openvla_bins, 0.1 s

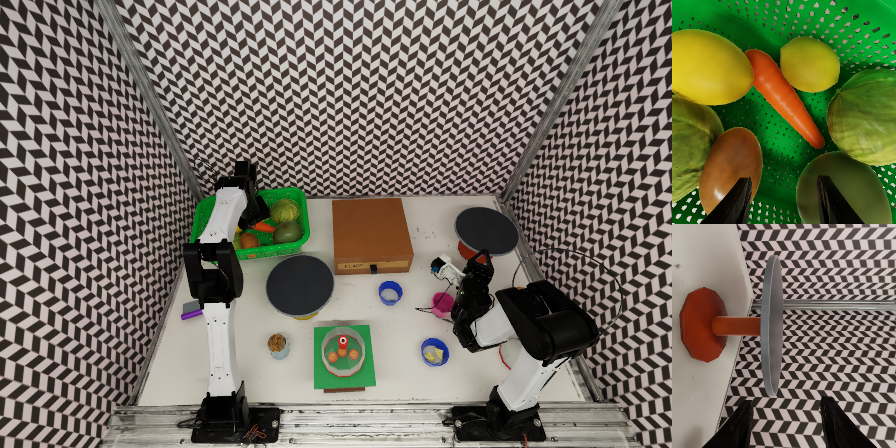R 403 102 891, 50 -64 59, 1 -67 -74, 48. L -256 -8 1020, -4 34 94, 84 -50 22, 46. Camera 892, -2 -63 -77

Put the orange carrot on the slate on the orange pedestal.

128 128 128 128 128 128 132 128 127 129 130 125 123 126
